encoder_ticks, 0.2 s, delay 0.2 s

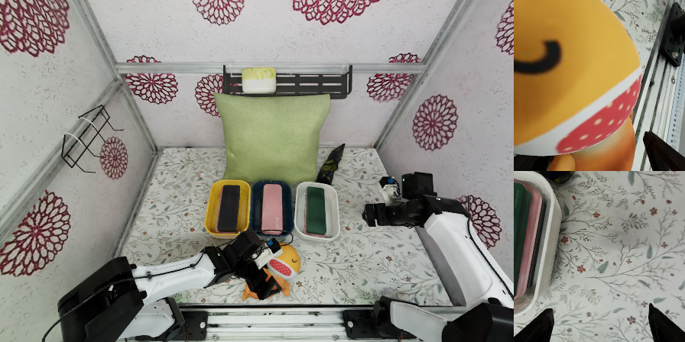R joints -12 71 58 -54 -6 -11, 281 -346 152, 41 1 -91, 1 -100 -1, 85. L joints -53 79 31 -6 27 -8, 119 13 49, -7 -68 -73, -80 -40 45, 86. Camera -57 58 793, 64 0 -77, -1 -100 0
1912,2854,2709,1433,1979,1925,85,1447,2942,2405,1981,2358,1953,86

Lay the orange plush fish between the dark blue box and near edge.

1912,2854,2709,1433,1979,1925,86,1619,2752,2485,1596,2460,2134,86
